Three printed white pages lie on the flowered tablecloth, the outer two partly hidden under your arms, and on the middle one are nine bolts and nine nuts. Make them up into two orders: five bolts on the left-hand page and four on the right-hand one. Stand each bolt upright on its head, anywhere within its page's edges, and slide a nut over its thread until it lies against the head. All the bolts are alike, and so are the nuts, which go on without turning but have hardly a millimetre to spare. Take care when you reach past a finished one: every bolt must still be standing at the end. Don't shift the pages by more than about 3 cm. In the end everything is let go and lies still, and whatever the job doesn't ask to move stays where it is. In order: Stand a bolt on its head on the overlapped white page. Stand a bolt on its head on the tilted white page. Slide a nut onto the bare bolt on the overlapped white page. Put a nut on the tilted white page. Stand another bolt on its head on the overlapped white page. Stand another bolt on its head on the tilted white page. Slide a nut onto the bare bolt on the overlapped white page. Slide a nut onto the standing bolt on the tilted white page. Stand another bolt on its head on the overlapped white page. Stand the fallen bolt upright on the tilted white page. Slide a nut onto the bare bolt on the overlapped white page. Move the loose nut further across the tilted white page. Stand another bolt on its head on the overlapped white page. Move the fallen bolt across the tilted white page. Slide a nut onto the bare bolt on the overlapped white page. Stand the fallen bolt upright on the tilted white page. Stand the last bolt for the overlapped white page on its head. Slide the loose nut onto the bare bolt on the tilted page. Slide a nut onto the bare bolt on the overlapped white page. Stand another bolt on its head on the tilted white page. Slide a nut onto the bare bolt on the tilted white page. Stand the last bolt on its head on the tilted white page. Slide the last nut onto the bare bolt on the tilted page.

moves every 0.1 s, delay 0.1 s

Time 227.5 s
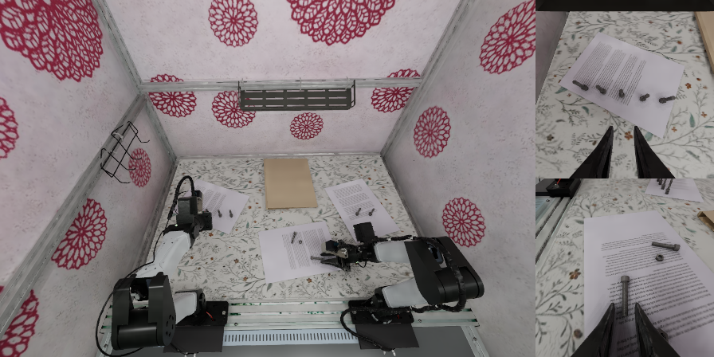C550 R549715328418558505507502600027 L434695364495578562600501508028

R501501500498500499472
R501501499498500499472
R501501500499500499490
R501501499499500500494
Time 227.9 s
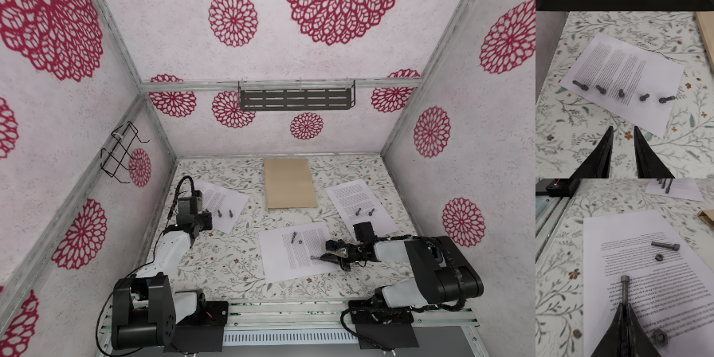C550 R549715328419558505507502600006 L434695364495578562600501508028

R501501499499500500494
R500501499499500500494
R501495495497500499494
R502490492495500499494
R508480489491502493494
R514472487487503488494
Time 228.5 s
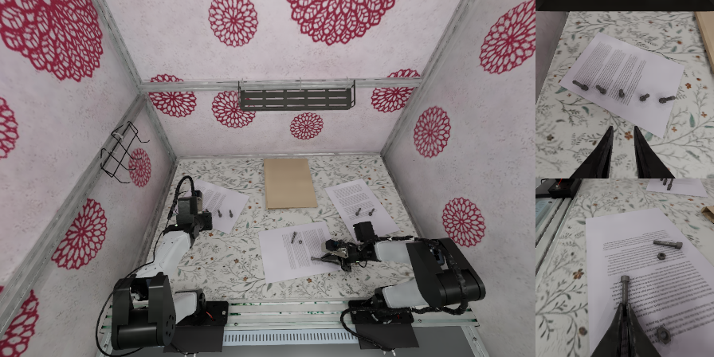C550 R550714326420560503508506600006 L434695364495578562600501508028

R526469496487506476494
R538473500485508466494
R553480508485510456494
R565484513485511450494
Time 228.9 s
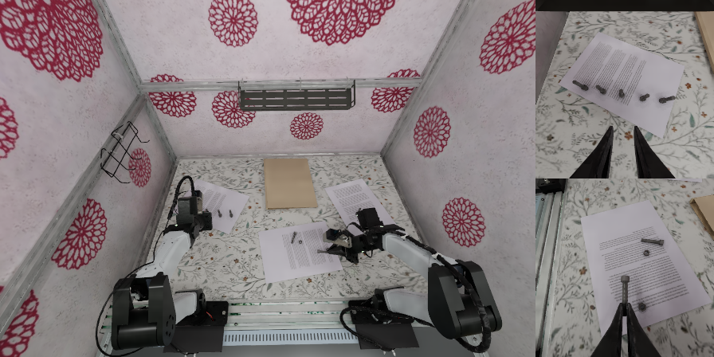C550 R556703331435576504515508599006 L434695364495578562600501508028

R572489519485511447494
R575492522486510446494
R576494524487508445494
R576493526489506445494
